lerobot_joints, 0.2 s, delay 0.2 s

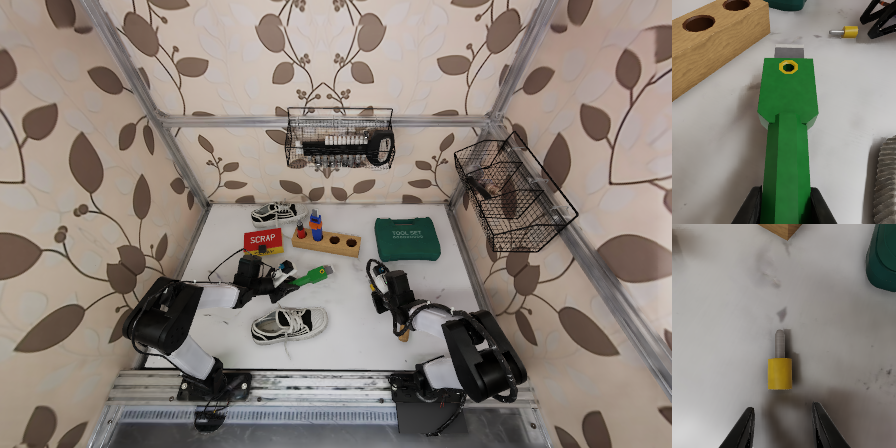R joints 19 79 21 9 -3 -4, 287 -194 26, 59 26 -76, 40 -92 0, 39. L joints -17 95 32 17 39 33, 306 103 56, 34 -76 -55, -91 -41 1, 28. Camera -123 -57 912, 63 1 -77, 1 -100 -1
{"right_j1.pos": 18.7, "right_j2.pos": 79.4, "right_j3.pos": 21.0, "right_j4.pos": 8.6, "right_j5.pos": -2.8, "right_j6.pos": -4.0, "right_grip.pos": 42, "left_j1.pos": -16.8, "left_j2.pos": 95.2, "left_j3.pos": 31.8, "left_j4.pos": 17.5, "left_j5.pos": 38.7, "left_j6.pos": 32.8, "left_grip.pos": 30}

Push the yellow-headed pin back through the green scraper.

{"right_j1.pos": 19.5, "right_j2.pos": 88.8, "right_j3.pos": 20.6, "right_j4.pos": 22.9, "right_j5.pos": -2.7, "right_j6.pos": -3.8, "right_grip.pos": 41, "left_j1.pos": -16.8, "left_j2.pos": 95.2, "left_j3.pos": 31.8, "left_j4.pos": 17.5, "left_j5.pos": 38.7, "left_j6.pos": 32.8, "left_grip.pos": 0}
